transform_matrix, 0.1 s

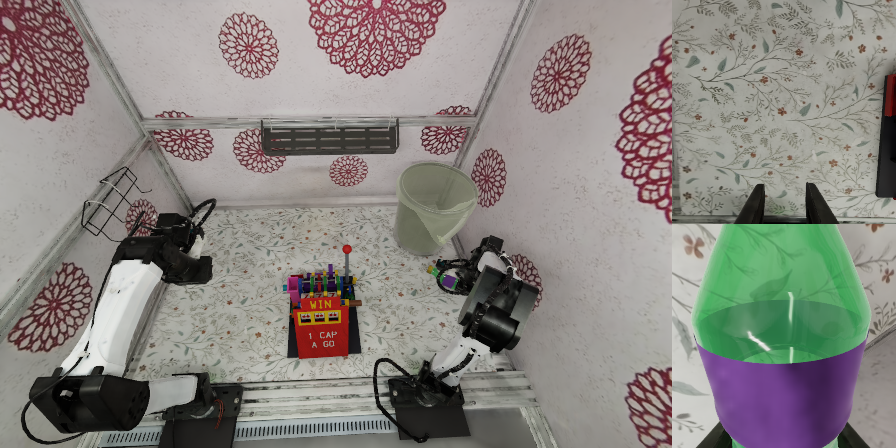R 299 -513 60, 20 -14 -97, 80 -55 25, 57. L 267 302 234, 31 -1 -95, 0 -100 1, 25. Camera -116 -46 884, 65 -3 -76, -4 -100 0
right matrix: 0.567 0.799 0.200 0.299 0.824 -0.548 -0.145 -0.513 -0.006 0.247 -0.969 0.060; gripper: 0.057
left matrix: 0.951 0.001 0.310 0.267 0.004 -1.000 -0.009 0.302 0.310 0.009 -0.951 0.234; gripper: 0.025

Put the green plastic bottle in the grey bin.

right matrix: 0.567 0.799 0.202 0.298 0.824 -0.546 -0.151 -0.512 -0.011 0.252 -0.968 0.077; gripper: 0.016
left matrix: 0.951 0.001 0.310 0.268 0.004 -1.000 -0.009 0.302 0.310 0.010 -0.951 0.234
